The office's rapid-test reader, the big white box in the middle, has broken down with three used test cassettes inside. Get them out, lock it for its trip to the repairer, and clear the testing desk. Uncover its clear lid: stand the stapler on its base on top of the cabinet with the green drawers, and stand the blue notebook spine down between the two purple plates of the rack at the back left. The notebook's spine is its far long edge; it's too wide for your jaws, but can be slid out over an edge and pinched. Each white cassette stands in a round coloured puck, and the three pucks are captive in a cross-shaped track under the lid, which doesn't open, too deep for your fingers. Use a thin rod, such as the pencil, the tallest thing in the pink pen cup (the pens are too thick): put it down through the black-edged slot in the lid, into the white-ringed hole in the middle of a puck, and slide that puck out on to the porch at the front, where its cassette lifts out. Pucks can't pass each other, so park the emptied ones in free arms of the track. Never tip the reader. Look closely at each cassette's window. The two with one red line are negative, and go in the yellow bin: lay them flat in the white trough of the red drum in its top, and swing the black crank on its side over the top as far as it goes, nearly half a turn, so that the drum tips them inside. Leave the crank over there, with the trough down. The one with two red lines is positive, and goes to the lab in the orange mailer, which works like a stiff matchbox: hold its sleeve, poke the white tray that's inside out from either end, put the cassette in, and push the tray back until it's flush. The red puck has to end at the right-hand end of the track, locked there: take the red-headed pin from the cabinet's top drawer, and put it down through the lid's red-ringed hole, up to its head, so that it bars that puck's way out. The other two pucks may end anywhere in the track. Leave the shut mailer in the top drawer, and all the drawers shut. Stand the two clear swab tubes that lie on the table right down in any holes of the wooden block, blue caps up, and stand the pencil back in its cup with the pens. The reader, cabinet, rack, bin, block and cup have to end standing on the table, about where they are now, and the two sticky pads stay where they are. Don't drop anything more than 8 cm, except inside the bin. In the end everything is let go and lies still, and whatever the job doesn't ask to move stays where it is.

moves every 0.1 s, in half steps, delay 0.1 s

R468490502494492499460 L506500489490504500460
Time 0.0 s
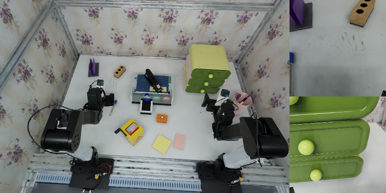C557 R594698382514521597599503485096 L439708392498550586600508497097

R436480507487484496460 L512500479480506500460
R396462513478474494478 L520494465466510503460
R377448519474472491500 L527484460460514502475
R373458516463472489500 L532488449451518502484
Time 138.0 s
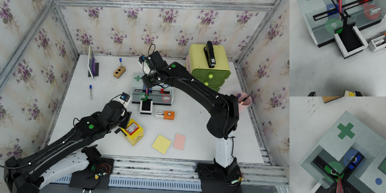C557 R499677389465580549580499560006 L478685348536565567588499453040

R509460496506496507495
R505458497506496509495
R504460499506496507495
R504460499506496507495
R506460499506496507495
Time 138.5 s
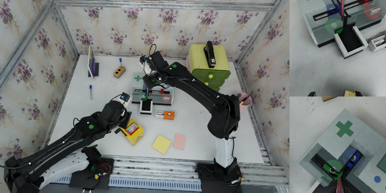C557 R500677389465580548580500560006 L478685348536565567588499453040

R504462499506496507495
R502468498506498507495
R498482498
R496498501
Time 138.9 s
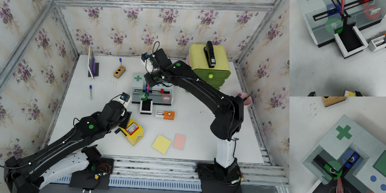C557 R501672389462578550580501560006 L478685348536565567588499453040

R496506503
R496506503
R496506503
R496506503
R496506503
R496506503
R498506502
R498508502
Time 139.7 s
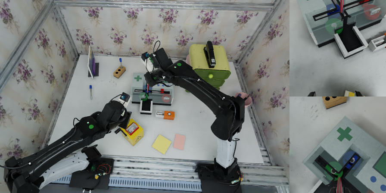C557 R501671389461577550579501561006 L478685348536565567588499453040

R498508502
R500508500
R500508500
R500508500
R520508500500498498495
R540508498502494500495
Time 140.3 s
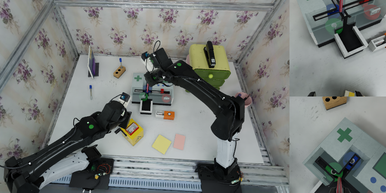C557 R500671389461577550579501561006 L478685348536565567588499453040

R560506494
R574482493504496501495
R571460490507496505495
R565456489509494506495
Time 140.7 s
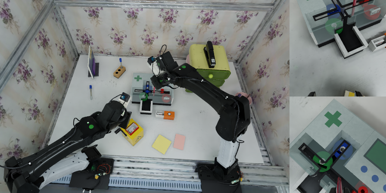C557 R510678389464580548580500561006 L478685348536565567588499453040

R561468490507494505495
R559480490507494505495
R537482492507494503495
R533484491507496503495
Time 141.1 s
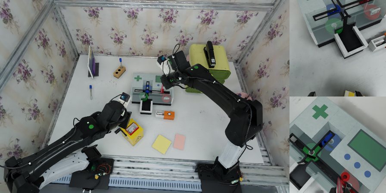C557 R521677388463579548580500561006 L478685348536565567588499453040

R527480494507496505495
R527482492507498505495
R525484495507498505495
R519484494507498505495
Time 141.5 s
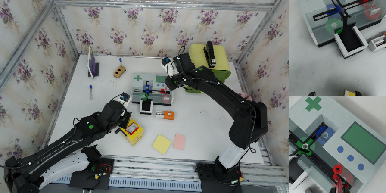C557 R525679388463579548580500561006 L478685348536565567588499453040

R513484493507498505495
R509486494505498503495
R507486496
R505484497
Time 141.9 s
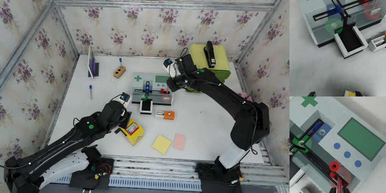C557 R527680388463579548580500561006 L478685348536565567588499453040

R507490494502498502495
R505492495
R503490495
R503488495
